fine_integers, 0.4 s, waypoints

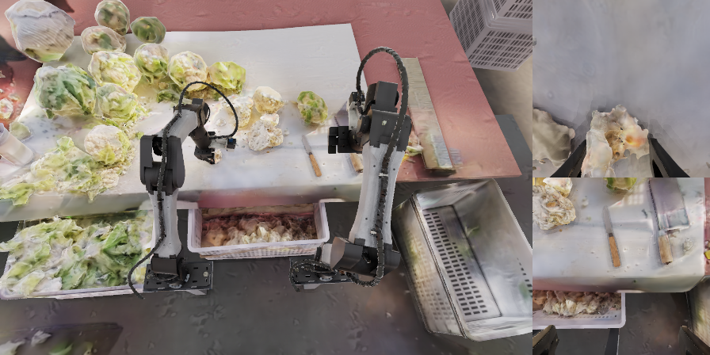R 272 -277 313, 47 1 -88, -1 -100 -2, 93. L 432 137 18, -4 -20 -98, -99 10 2, 49. Camera -149 -40 945, 46 -2 -89, -4 -100 0
27232,-27661,31262,-30290,267,-7597,9320,43194,13736,1792,19901,-22050,1749,4870

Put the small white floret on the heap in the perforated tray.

27230,-27660,31264,-30290,267,-7597,9320,43325,13669,2257,19922,-22073,1888,3478
